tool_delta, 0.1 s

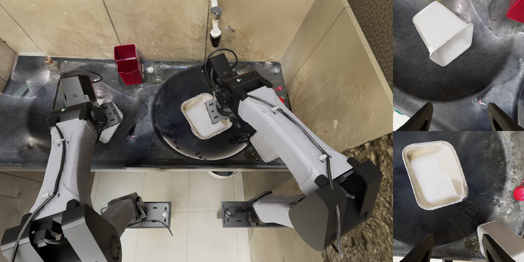R 102 545 311, 11 92 38, 93 -23 28, 61. L -295 573 285, -27 87 41, 86 2 52, 69. Camera 701, 2 92 40, 100 -2 0

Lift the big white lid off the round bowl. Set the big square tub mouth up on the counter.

R509472530493499496493 L504483536510508484495
